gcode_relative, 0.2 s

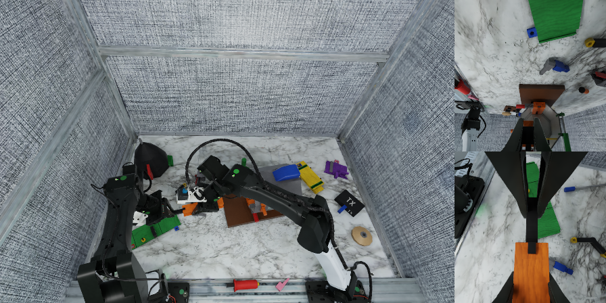R 243 192 162, -16 64 -76, 97 24 1, 30. L 223 271 161, 11 -49 -87, 97 23 -1, 12. Camera -92 98 900, 63 -3 -78, -1 -100 3

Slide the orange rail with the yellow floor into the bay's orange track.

T1 G91 G1 X0.4 Y0.5 Z0.4 A0.2 B-0.1 C0.0 S0.0
T2 G91 G1 X-0.5 Y-0.2 Z-1.5 A-0.3 B0.4 C-0.1 S0.0
